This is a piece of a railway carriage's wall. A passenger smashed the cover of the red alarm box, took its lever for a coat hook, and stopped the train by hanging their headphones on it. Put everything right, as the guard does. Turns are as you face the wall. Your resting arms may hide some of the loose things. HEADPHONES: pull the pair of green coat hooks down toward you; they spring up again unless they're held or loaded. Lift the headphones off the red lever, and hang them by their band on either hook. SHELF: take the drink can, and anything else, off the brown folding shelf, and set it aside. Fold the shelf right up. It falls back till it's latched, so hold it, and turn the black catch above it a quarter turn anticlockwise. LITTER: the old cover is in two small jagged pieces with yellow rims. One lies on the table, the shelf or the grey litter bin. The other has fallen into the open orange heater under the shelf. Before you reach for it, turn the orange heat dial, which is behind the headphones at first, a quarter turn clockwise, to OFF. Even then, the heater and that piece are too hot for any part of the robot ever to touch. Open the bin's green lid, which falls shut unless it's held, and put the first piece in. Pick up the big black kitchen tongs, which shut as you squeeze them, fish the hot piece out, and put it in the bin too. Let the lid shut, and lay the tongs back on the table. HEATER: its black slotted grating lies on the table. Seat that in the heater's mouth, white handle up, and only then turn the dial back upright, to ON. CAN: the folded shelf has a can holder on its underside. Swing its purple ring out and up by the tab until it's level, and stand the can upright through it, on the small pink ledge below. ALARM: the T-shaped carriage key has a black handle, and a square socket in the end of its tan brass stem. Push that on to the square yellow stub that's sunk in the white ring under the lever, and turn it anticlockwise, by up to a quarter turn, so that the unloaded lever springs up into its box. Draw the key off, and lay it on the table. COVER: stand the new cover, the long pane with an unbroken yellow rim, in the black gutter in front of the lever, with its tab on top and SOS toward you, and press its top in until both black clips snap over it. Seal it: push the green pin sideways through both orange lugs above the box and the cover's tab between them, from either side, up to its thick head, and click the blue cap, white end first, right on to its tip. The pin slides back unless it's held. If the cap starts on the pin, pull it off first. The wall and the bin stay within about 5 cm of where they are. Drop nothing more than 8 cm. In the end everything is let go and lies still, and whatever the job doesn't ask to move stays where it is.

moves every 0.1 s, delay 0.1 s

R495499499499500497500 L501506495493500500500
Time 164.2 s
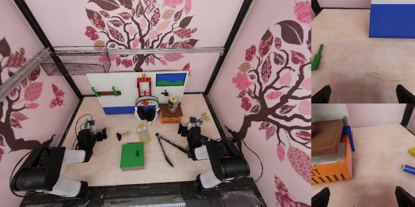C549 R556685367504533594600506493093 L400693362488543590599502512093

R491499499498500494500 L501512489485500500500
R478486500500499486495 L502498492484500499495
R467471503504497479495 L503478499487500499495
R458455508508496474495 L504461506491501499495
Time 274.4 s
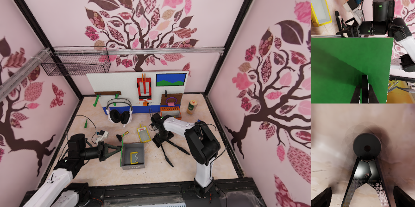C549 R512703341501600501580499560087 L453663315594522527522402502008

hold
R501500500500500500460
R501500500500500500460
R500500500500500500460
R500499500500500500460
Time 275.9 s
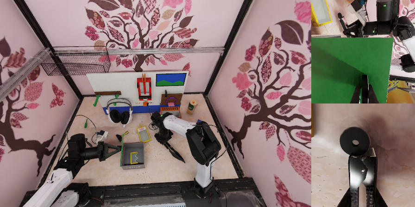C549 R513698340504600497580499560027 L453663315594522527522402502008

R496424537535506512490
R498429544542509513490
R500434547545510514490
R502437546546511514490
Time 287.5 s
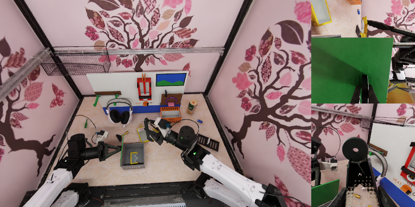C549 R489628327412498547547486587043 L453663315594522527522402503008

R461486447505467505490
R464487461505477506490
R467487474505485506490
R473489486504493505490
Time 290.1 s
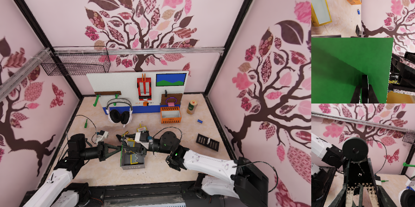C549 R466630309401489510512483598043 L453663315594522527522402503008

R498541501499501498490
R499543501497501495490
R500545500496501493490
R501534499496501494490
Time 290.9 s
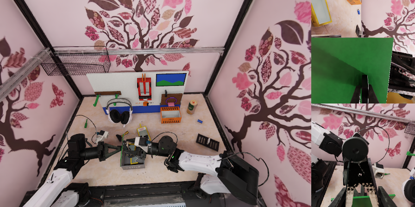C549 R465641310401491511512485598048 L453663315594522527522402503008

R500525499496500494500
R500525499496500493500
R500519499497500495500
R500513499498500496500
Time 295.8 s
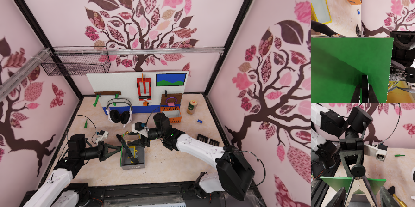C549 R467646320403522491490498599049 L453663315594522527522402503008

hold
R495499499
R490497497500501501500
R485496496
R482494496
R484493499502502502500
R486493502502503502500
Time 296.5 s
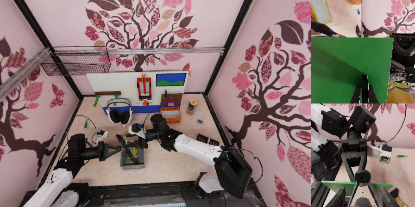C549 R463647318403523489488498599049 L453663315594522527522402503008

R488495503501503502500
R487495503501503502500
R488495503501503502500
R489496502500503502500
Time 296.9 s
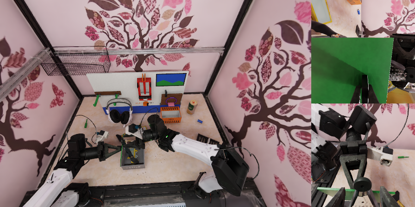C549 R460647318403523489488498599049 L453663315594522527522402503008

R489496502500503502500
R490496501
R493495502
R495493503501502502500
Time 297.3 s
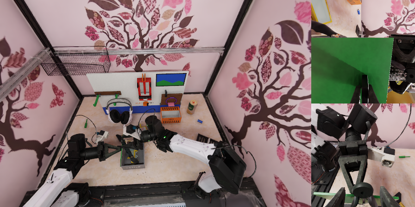C549 R458648317403524489489499599049 L453663315594522527522402503008

R496493503501502502460
R496493503501502502460
R497495502501502502470
R497495502501502502476
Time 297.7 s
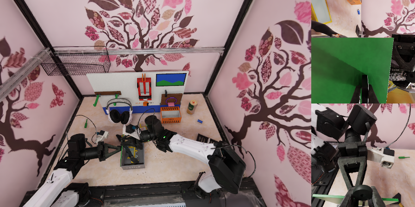C549 R458648317403523490489499599024 L453663315594522527522402503008

R497495502501501502476
R498496501501501502476
R498496500
R498496500
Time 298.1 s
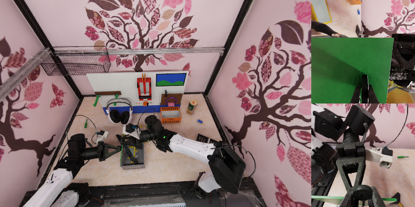C549 R458648318403523491491499600024 L453663315594522527522402503008

R498497499
R498497499
R498497499
R498497498
R498497498
R498497499
R502495497500499499490
R505493496498499497490
R508486496498499497490
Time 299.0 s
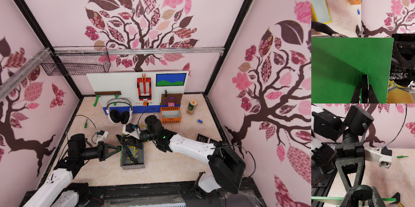C549 R457648318403523492491500600024 L453663315594522527522402503008

R511479496498499497490
R514473495
R517469494499499498490
R519465493498498498490
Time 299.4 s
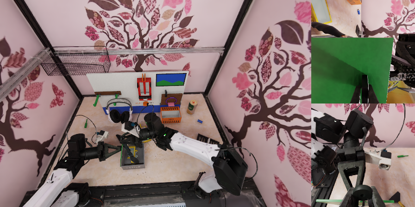C549 R458643318404525491492502600024 L453663315594522527522402503008

R521463494497498497490
R524461494498497498490
R526460492498497498490
R535468490498496498490
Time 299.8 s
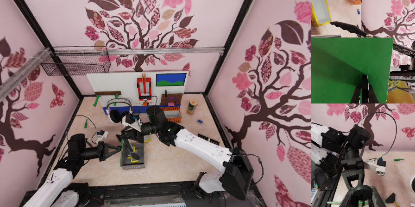C549 R461630319403525493493502600024 L453663315594522527522402503008

R541475489498496499490
R536487488498496498490
R534492487498495499490
R530495487498494499490
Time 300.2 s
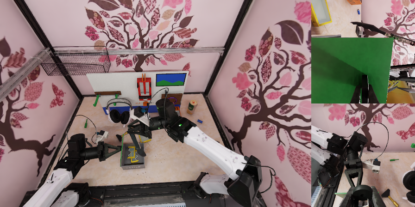C549 R470622320403525494495502600024 L453663315594522527522402503008

R530495488499495500490
R528495488499495500490
R522496486499495500490
R523494488502495501490
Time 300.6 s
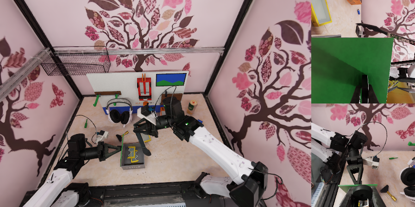C549 R477620321403525494494502600024 L453663315594522527522402503008

R526490492504496503490
R522490492504496503490
R515493489502495502490
R509497486500494501490
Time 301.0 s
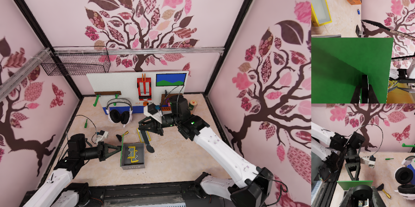C549 R482618322403523496495498600024 L453663315594522527522402503008

R507499487499495500490
R507499488499496500490
R506499489499496500490
R506498490499497500490
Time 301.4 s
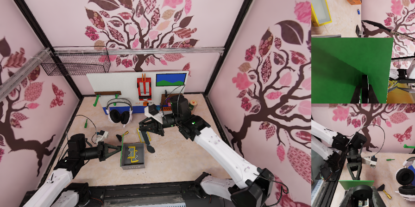C549 R483618321403523494493497600024 L453663315594522527522402503008

R504499493
R503500497
hold
hold
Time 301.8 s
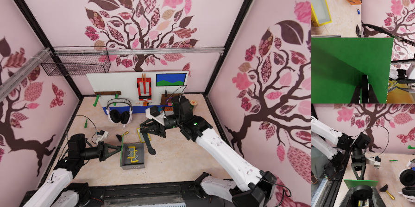C549 R484617318403522491490498599024 L453663315594522527522402503008

hold
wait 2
R509508499493503495490
R519515497485506489490
R533514498482510486490
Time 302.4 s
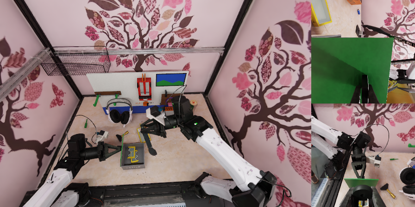C549 R486618319403524491491501600024 L453663315594522527522402503008

R542508499483513484490
R545504503487516484490 L504507499495499507493
R544504505490516484490 L508515498489498514493
R540509510492517483490 L514517500489498523493
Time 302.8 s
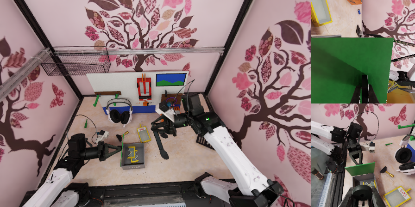C549 R498617322406535502507513599024 L454664316593524527524403503008

R538511514493518483490 L517519501491498529493
R533516520493519482490 L517520501492498532493
R530519526493520482490 L514521501493497534493
R525524529493521481490 L510523500494496534493
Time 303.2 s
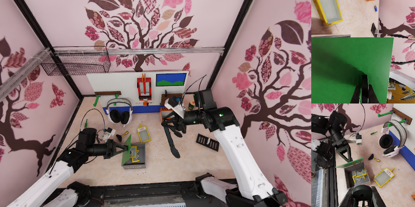C549 R509616327414547518528513595024 L462665316584548524549413503008

R523526531493522481490 L507525500495495535493
R518529532493524481490 L504528499495495536493
R514530535493525481490 L502529499495495536493
R507533535494526482490 L499530499495495537493
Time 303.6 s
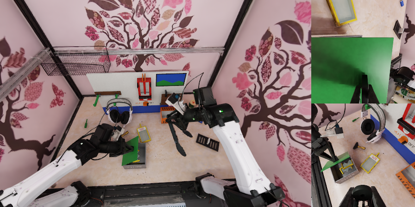C549 R514622335428562532547510588024 L469669317565573522574433503008

R503534537495526483490 L496531499495495537493
R499538537495527483490 L493531499495494537493
R496544537494527482490 L490531498496494537493
R496545531493524484490 L489531499497494536493
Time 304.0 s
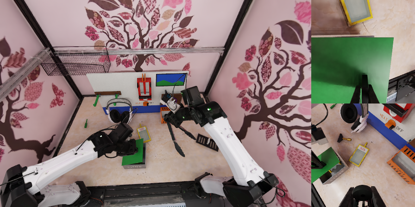C549 R513629341444573539562506578024 L473674317541589521590457503008

R498540525493521486490 L488530500497494536493
R503526517496516491490 L493526503498495529493
R505515512499511494490 L498522506500495522493
R504508508501508497490 L496515506500495513493
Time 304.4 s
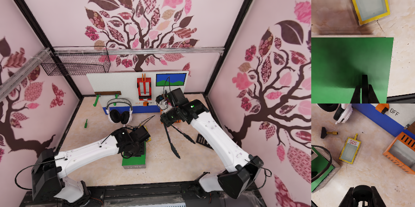C549 R509640347462583540574502567024 L476681317512597520599487503008

R503506507501505497490 L495510506500495507493
R501506506501504498490 L494508505500496504493
R501507505501503498490 L494507505500496503493
R500507504500502498490 L495507505500496503493
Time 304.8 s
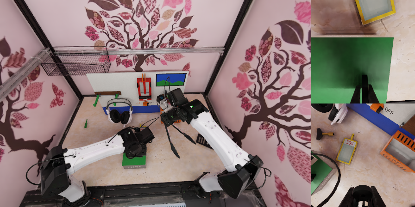C549 R511641348465583543578500563024 L476683317503598520600496503008

R500506502 L494507505500496503493
R500503502 L495507504500496503493
R500502501 L495507504500496503493
L495507504500496503493
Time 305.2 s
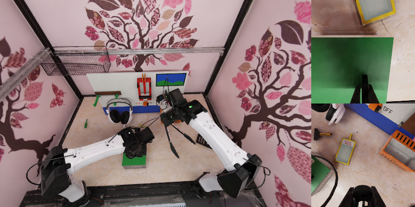C549 R510642349467584543578499562024 L476683317503598520600496504008

L495507504500496503493
L495507504500496502493
L495507504500496502527
L495507504500497502527
L495506504500497502520
L496501503
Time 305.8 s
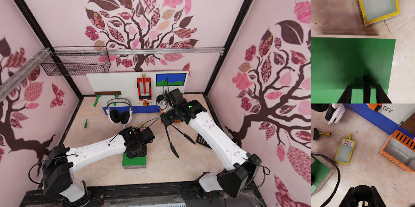C549 R510642349467584543578499562024 L476685318501598519600497507033

L497498502
L498498502
R499507502499500499490 L493491496500502503500
R497515504498500498490 L488485491498502505500
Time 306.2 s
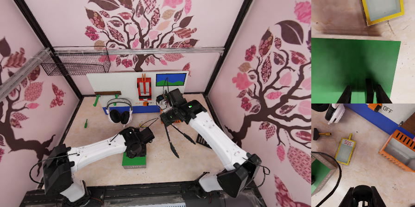C549 R510642349467584543578499562024 L475686318500598519600498508033

R495532508494500495490 L493468492500503501500
R493545510491500493490 L501452495504505496500
R492554511489500491490 L487451505509508494500
R493556510488501490490 L468458513512510494500
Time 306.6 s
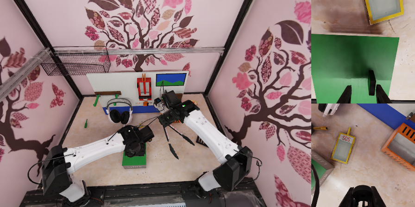C549 R509653351472589536578500562024 L474679317500598519600498507033

R493554509488501490490 L448471519513511498500
R495554507488501490490 L438482523514511501500
R496553506488501490490 L440486524514513502505
R496551506488501490490 L443486525515515501505
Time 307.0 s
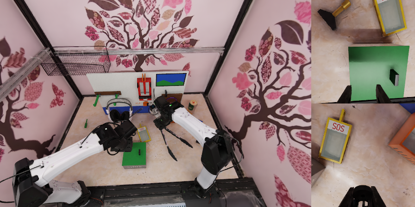C549 R506672354482596523578499563024 L457671322504596529600495502034

R498545504488501491490 L444484526516517501500
R499537503489501491490 L445483526516518501500
R499530503491501492490 L449484523515519502500
R499527502491501492490 L453486522514520502500
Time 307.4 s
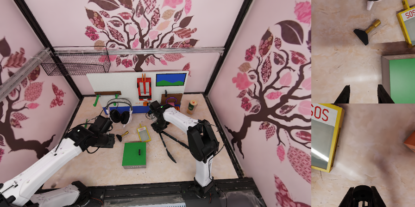C549 R505689356492599510578500563024 L433668329504592540600498497037

R500526499491500493490 L468490515510519502500
R502524497492500493490 L480491510508518501500
R504518494493501494490 L497492507506516500500
R504512495495501495490 L506492505506512499500
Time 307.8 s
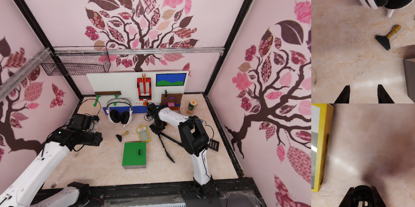C549 R503698358498600504578499563024 L418667332504590544599502488037

R503507496496501497490 L509491506506509498500
R502505497497500498490 L508491506506506498500
R502503497497500498490 L508491506505505497500
R502502497498500498490 L507491505505504497500
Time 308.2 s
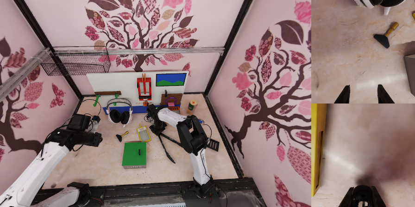C549 R504700357499600502578499562024 L419667332506589545598502482037

R502502497 L506492505505504498500
R502502497 L504494504504502498500
R502502498 L503496503
R502501497 L502499501
